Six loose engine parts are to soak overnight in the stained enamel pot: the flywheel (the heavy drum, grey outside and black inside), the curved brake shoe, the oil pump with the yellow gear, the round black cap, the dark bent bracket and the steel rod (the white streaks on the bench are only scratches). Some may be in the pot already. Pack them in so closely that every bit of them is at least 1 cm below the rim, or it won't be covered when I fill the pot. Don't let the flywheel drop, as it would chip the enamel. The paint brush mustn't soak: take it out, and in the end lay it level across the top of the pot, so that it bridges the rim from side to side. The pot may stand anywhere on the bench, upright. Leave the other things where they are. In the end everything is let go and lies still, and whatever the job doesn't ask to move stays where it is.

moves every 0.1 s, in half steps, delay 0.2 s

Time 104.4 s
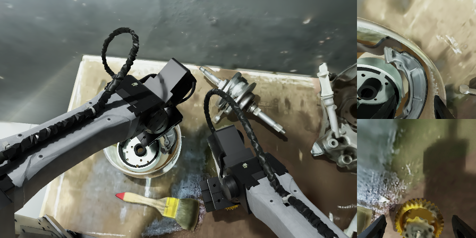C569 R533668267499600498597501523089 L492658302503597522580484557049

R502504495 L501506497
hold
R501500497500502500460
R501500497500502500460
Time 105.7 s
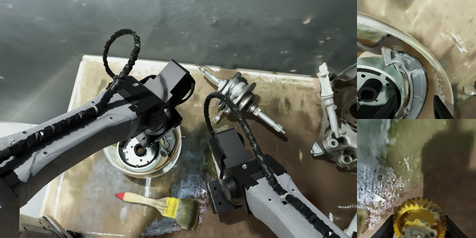C569 R533670266500600495597501523064 L491659301504598520581486557048

R490484507 L424412482499502503528
R481470511 L417428476495504504528
R472454517 L410440475496504506515
R478460514 L435452477496506506500
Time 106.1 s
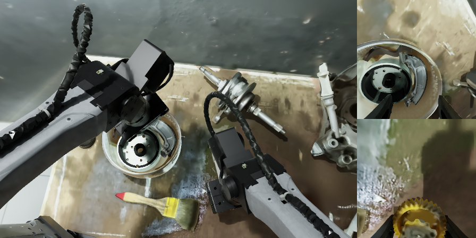C569 R533670266500600495597501523064 L483646302506597522579482558068

R469452514500504500490 L446462478501518506500
R462444513 L452472480506528508500
R452436519498506501490 L446474483508532507500
R447432524500506500490 L443480480509534509500
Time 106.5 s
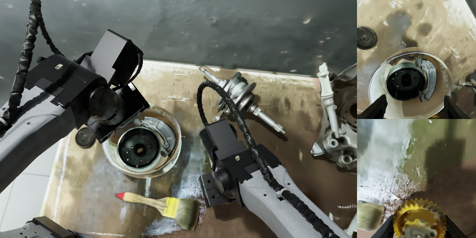C569 R529664269500600496597501523064 L473641301505598521581484556075

R448434517497508499490 L446486483509538511500
R447436515495508498490 L448492482509538511500
R446436516495508498490 L451496485511540510500
R446436516495510498490 L451496489513540509500
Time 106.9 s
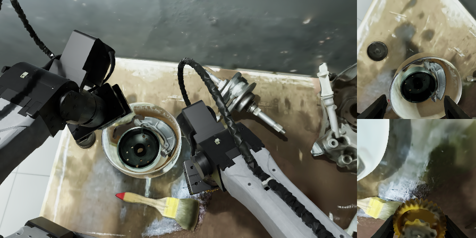C569 R519654274499600497598502522064 L465639300505597525589484543075

R447438515497510497490 L455496492515540509500
R446438516497508497490 L458500495515542509500
R444440516497508497490 L461506496515544509500
R444442516497508497490 L463508497515542509500
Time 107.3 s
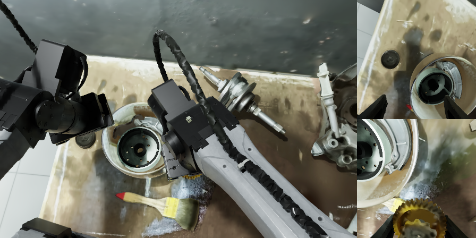C569 R509645280498600497598502519064 L456641298505596528595487528075

R442448517497508497490 L469512499517542508500
R442450517495508498490 L471514500519544507500
R442454517495508498490 L473514503519542507500
R438468519498508501490 L477518504521544508500
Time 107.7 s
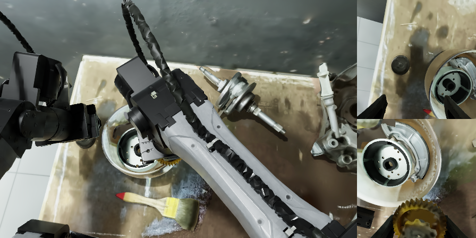C569 R498637285498600497599502516064 L449645297507595531599490511075

R436482518501508502490 L481520506521544508500
R437490515503508503490 L485520507520542506500
R450516511500508500490 L489518509520540506500
R468534506497508497490 L494516511520538506500
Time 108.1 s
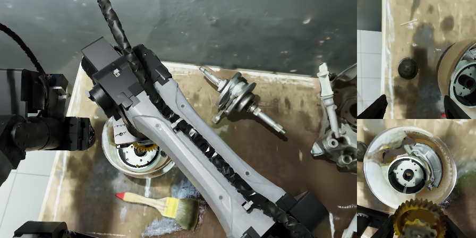C569 R487634291497600498599503513064 L444651296510594534599493493075

R480542505493506494490 L499514512520534506500
R481538506497506497490 L499508512520530504500
R481524506500504500490 L499500513517524503500
R485504505 L499502513516522502500
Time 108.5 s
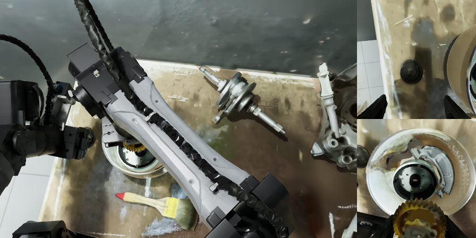C569 R483641292500600495599501510064 L442657296513592536597496476075

R487496501 L502504510514522502500
R491494500 L503508507512520503500
R491494500 L503508507512518501500
R491494500 L501508508512518501500
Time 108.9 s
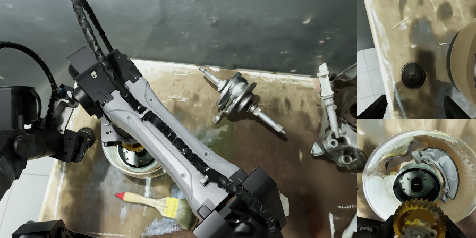C569 R481643293500600495600500508064 L441659296515591539594499467075

R491494500 L501508506512516501500
R493494499 L503508507509516500500
R494494501 L503502507509512500500
R496494502 L503496507506508499500
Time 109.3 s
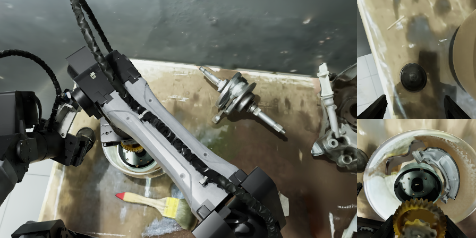C569 R481643293500600495600501508064 L441662297516590540592501460075

R498496501 L502492505506506499500
L504492505505504498500
L504492505
L503492503
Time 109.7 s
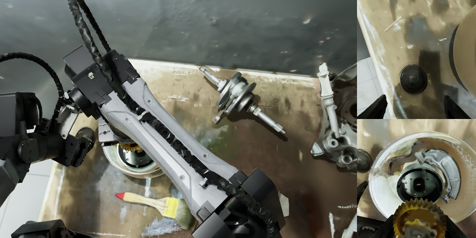C569 R480643293499600496600501509064 L441663297517590541590503457075

L503494501
L503494501
L501494502
hold
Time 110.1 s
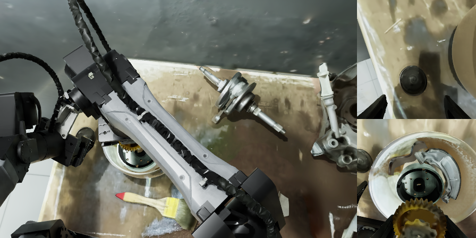C569 R480643293499600496600501509064 L441663297518589542590502456075

hold
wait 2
R501526497
R499550498
R499566498
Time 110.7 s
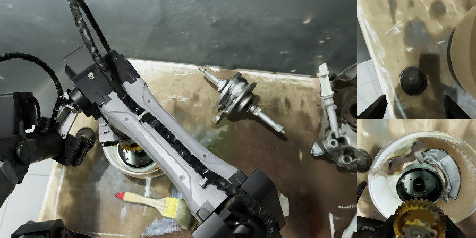C569 R480643293499600495600501509064 L441662298519588543590502456075

R492562506
R488548512508500507490
R485538515508500507490
R488518516508500507490 L498520505
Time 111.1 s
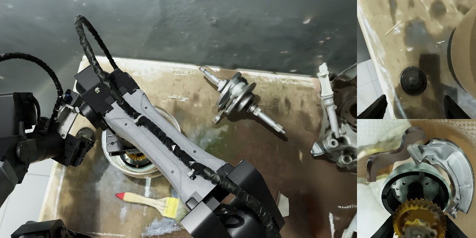C569 R482655290503600492600498509064 L441662298519588543590502456075

R489506514505500506490 L493538510
R493500510 L498556514
R496498506 L501562517
R499498503501500502514 L505548522
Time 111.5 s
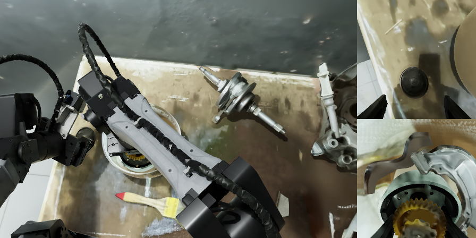C569 R481659292500600494600500509064 L441665298519589542590502456075

R499498503501500502508 L505538526507500501500
R499498503501500502506 L504520523507500501500
L503512516
R504470498 L502504510
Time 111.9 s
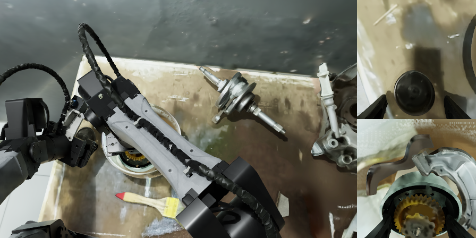C569 R480659292500600495600501509072 L441673299519589541590501456075

R506440493 L502506504
R509418485506488504500 L504508500498498501460
R511402480513476509500 L504508498498498501460
R514406467518464516500 L503508497498498501460
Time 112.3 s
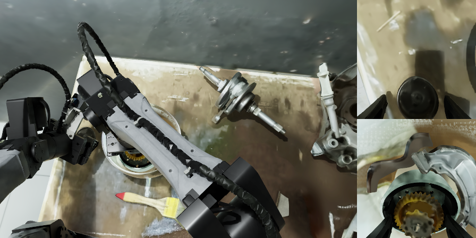C569 R481657292500600494600501509071 L441673301519588543590503456066

R517420460521456517500 L498508495496498502460
R513444457521452517474 L498508495496498502460
R508458459523450518474 L498508495496498502460
R504470461524448520487 L498482495
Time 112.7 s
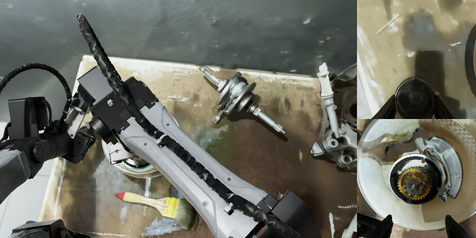C569 R485644286494600501597505523065 L442673302519588544590503456049

R503474459526448523500 L499456492
R500480465526450523500 L499426494496500502490
R496484471523454522500 L502400504500504500490
R488488479522460521500 L503394507
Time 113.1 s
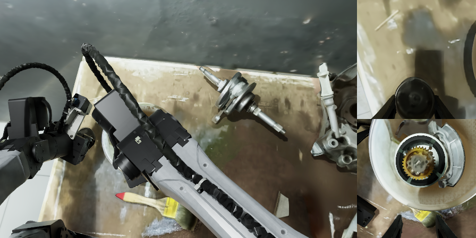C569 R489642278486599507589509545046 L441672300518589542590502456049

R489494481522462521500 L514402498499508498490
R492500477522462519500 L526408490496508500490
R492500477520462520500 L534406489497510499490
R489502481522462521500 L550414495499508498490
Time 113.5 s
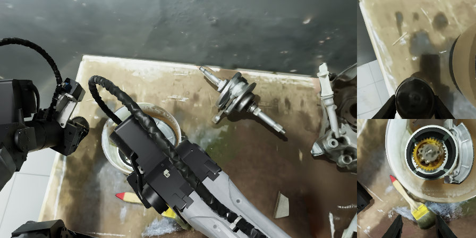C569 R491643272477597511579512561046 L442657302518588543589503455049

R487504482522462521500 L562428496499504498490
R488508483521462521500 L569440497497504499490
R486508489521462523500 L571452501
R485510491521462523500 L572462509502498499490
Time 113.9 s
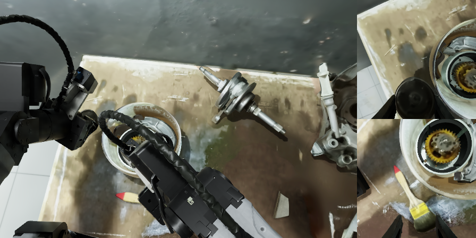C569 R493646267470595513567512573046 L452647302522589540585503448049

R486512493523464522500 L576472512
R485512500523464522500 L577478516504496500490
R484514503523466522500 L579476524508496499490
R483512506521466523500 L575474530512494497490
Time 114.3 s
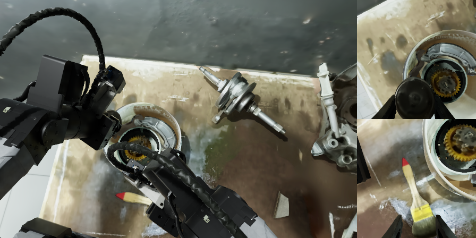C569 R493651263462592512553511584046 L465645301523590536582502444049

R482502508520474520500 L554472533513492494490
R481496511520476520500 L545474532513492494490
R480494513517478519500 L541478532513494494490
R483498512516480517500 L540482530513496494490
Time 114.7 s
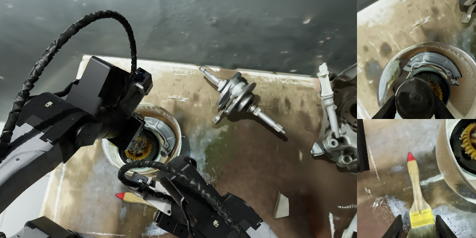C569 R493656262455589511541509591046 L476646301522591534582502442049

R485498511514482516500 L539482528513498494490
R486500508511484515500 L532478527513498494490
R488500508509486511500 L528476527513498494490
R489500505509488509500 L527476525510500493490
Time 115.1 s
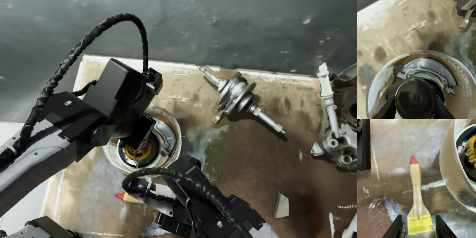C569 R492657262450586512533506594046 L481649301522591535582502443049

R491502504507488510500 L525476526510500493490
R493504503506490508500 L527476525510500493490
R494504505506490508500 L527474525513500494490
R492502506505492506500 L522470525513500494490
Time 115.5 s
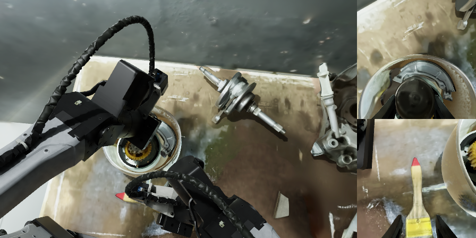C569 R492658262447584512529504596046 L484650302522591535582502442049

R492498506503494507500 L518468525513498494490
R494496505502496505500 L513468525510498493490
R494496505502498505500 L512468523510498493490
R494496505502498505500 L512468521511500495490
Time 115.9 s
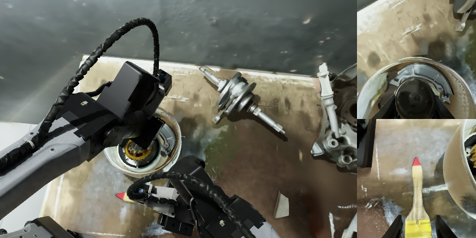C569 R492659262446583512526504596046 L485651302522591535581502442049

R495498504 L510470522511500495490
L508474518509500496490
L505482511505500498490
L501490506
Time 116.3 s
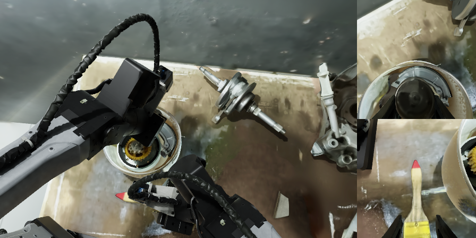C569 R491658263444582512526503597046 L486648304523590537582503442049

L499494503
hold
hold
hold
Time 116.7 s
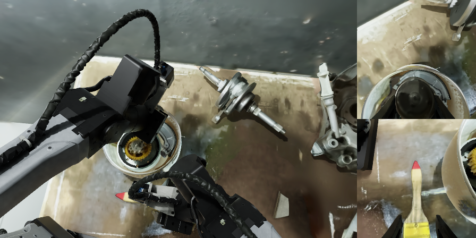C569 R491658263444582512525503597046 L487647305524589539582503443049

R491520500 L498522496
R480540500 L498546495
R474552501 L498568495
R469548505 L496582495
R470530511506502504500 L501574502
R472522517509502505500 L505562506
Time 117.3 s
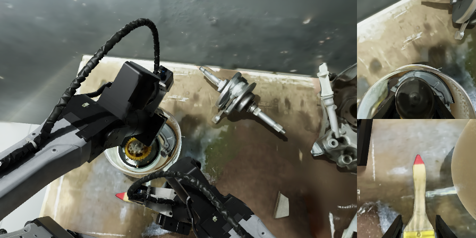C569 R490666262445583509524506597046 L487652305524589539582503443049

R481510515508504503500 L505540506
R485502511507504501500 L502526504
R494500505 L497518499
R495500502 L495520494
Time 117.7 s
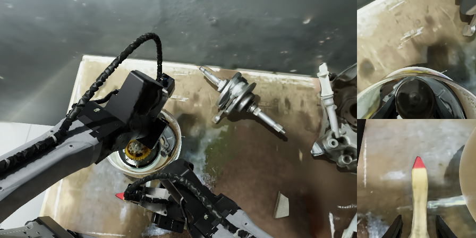C569 R486670263443582510523504597046 L488659306525588540582503443049

R499500503501504497460 L494522492496500502514
R498500501501504497460 L494522492496500502511
R502502499498504496475 L494520492496500502510
R506510495498502495482 L496516491
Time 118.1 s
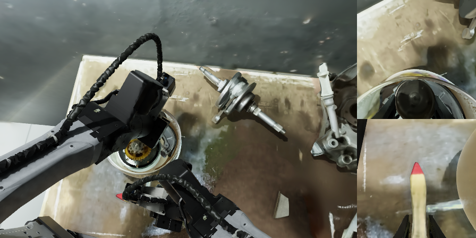C569 R485669264442580512524503597024 L488659306525588541582503443054

R506510495498502495482 L498510495
R506510495498502495482 L498504496
R506510495498502495490
R506510495498502495490
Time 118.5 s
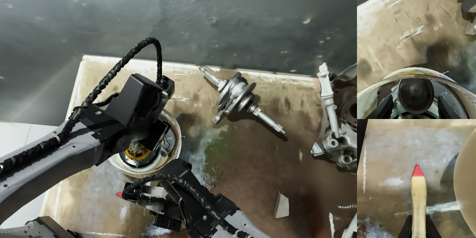C569 R485668264441580512524503597020 L487661306525588540582503443059

R506510495498502495490 L498472495
R506510495498502495490 L492442493
R506508495498502495490 L492438493
R508484494498502495490 L470406496500494500500
R508460494498502495490 L440394494496488502500
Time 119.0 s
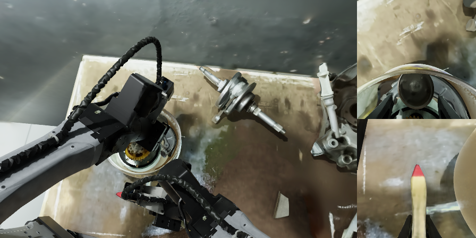C569 R485668264441580513524503597020 L487659305524589538582503443059

R507436497 L415406492491484504521
R501418502 L407426489491486504521
R489402509 L410454479487490506511
R485414511503498507490 L434474475486496504500
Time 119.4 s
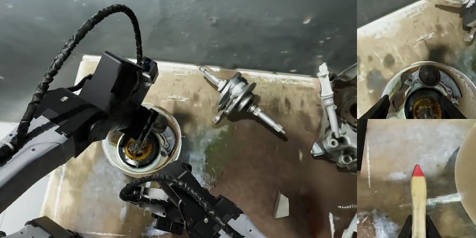C569 R487666263446584511526504597020 L478645307521588542586504450074

R487412510503498507490 L438470480490498502500
R489408509503498507490 L434464486494498501500
R486392513504498509490 L422458491496494500500
R485402515508498512490 L441460491
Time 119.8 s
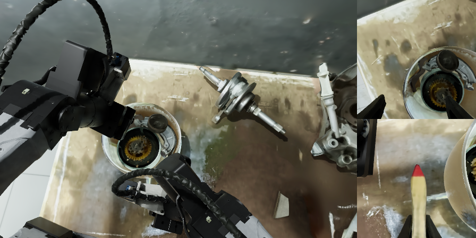C569 R487657263448585510526504596020 L465642305515592537589503455079

R486406522507498510490 L443464490496498500500
R488410527504498509490 L439466490495498498500
R484398538504498509490 L422462493495496498500
R485412535505496511490 L442468493496498500500
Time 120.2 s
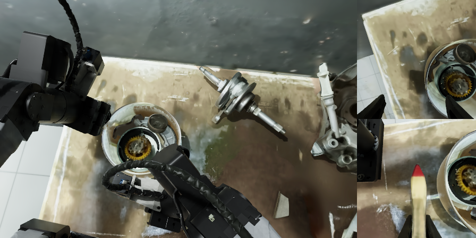C569 R486646264448585510526504596020 L453639305511593536592504461079

R484442547504496509490 L448472491495500498500
R483466556501494508490 L443476490493500499500
R476470574502494510490 L426476492493496499500
R476462563506492513490 L444478492495498498500
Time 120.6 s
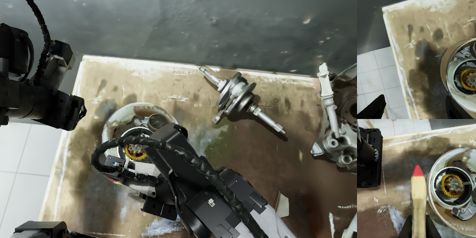C569 R485638270448585511528504596020 L441636306508593535594504467079

R471466563509492516490 L448478492495500498500
R470474566509492516490 L442476493494500496500
R468482576509492516490 L432474495495496498500
R470478570512492517490 L446476496
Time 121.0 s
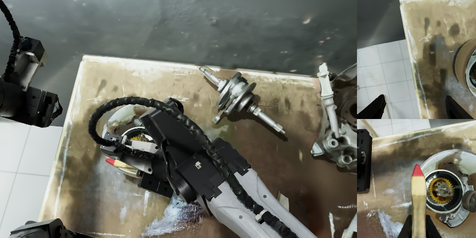C569 R483640279450586510528506596020 L429634305505595532596504472079

R470472566514492518490 L480482494497504497500
R471466561514492518490 L501486493498506495500
R470466560514492518490 L510486493498506495500
R473468556513494518490 L511486495499504494500
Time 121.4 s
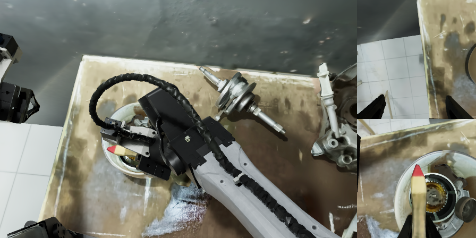C569 R482644287451587508528507596020 L420632306503595530597505475079

R476468548513494518490 L509486496500502496500
R476464544513494518490 L507486497
R476462544513494518490 L505488498
R476462544513494518490 L505492498
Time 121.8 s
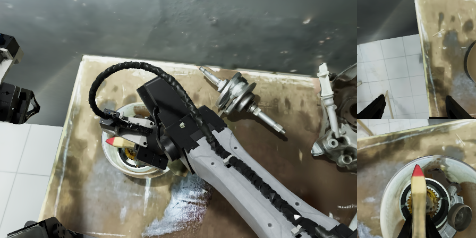C569 R480646291450586508528507596020 L420632305504596529596504474079

R478464543512494517490 L504496498
R479464540512494517490
R478460534512494517490
R478458530512494517490
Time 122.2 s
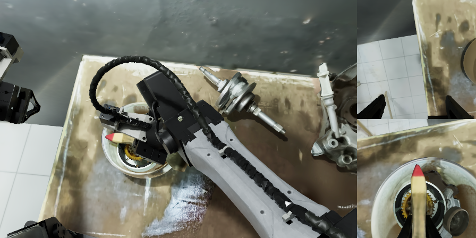C569 R480647294450586508528507596020 L421631305506595529596503473079

R479456527513494518490
R479456527513494518490
R479456527513494518490
R479456527513494518490
R479458522512494517490
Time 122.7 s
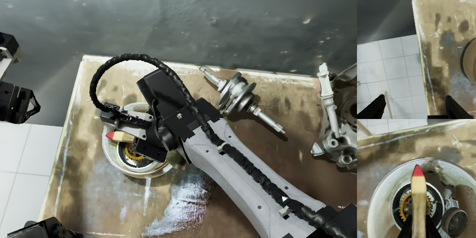C569 R480648295450586508528507596020 L421631305506595529596502473079

R481466515510494513490
R485478507508496507490
R497492499
R505500496
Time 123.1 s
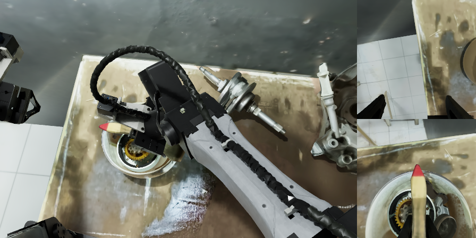C569 R477643299444582511525504597020 L421631305506595529596502473079

R506502495
R506502495
R507502497
R507502497
R507502497
R505500498
R506500499
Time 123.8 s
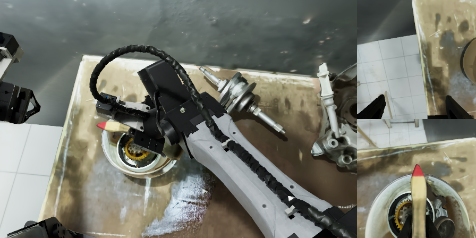C569 R477642299443581511524504597020 L421631305506595529596502473079

R504500498
hold
hold
hold
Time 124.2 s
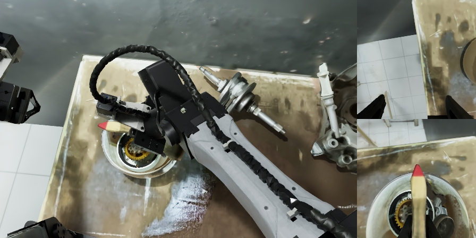C569 R477642299444582512525503597020 L421631305506595529596502473079

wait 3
R497512503
R493520508
R493526508
R493534508
R494534507
R495532504
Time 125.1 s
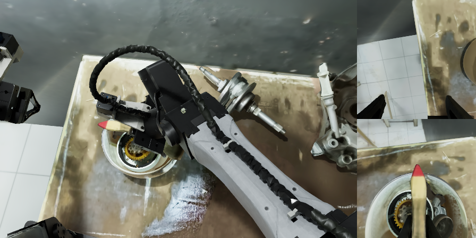C569 R477642299444582513525502597020 L421631305506595529596503473079

R494528505
R495526504
R495526504
R495526504
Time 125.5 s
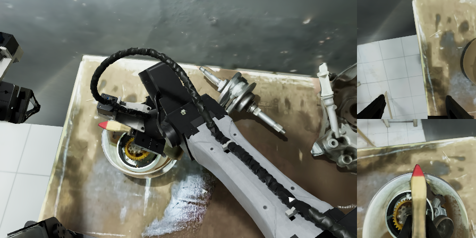C569 R477643299443581513525502597020 L421631305505595530596503473079

R497524503496500500522
R498514501497500499522
R498504501498500501518
hold
